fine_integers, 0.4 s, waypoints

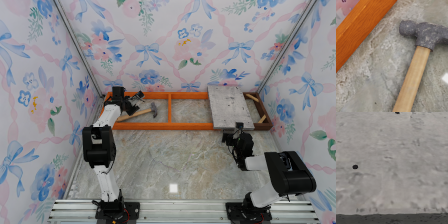R 390 -304 74, 93 -7 -36, -6 -100 4, 93. L 541 272 132, 64 -31 -70, -69 -64 -34, 51. Camera -108 68 889, 62 1 -79, 1 -100 0
39000,-30386,7367,25373,-377,17316,9260,54061,27241,13171,-25585,13245,-12012,5105

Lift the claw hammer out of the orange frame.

39000,-30386,7368,25373,-377,17316,9260,55100,26502,8664,-25179,17514,-6759,5030
